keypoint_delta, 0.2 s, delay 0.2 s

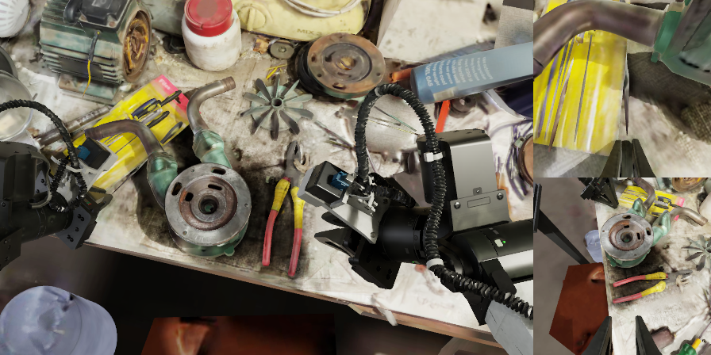R 71 625 190, -66 70 27, 40 2 92, 21. L -245 790 288, 43 76 49, 75 1 -67, 10. Camera 806, 0 93 38, 100 0 0

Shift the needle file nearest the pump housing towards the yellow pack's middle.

R500500500498500496502500504 L510498507497500502504500496
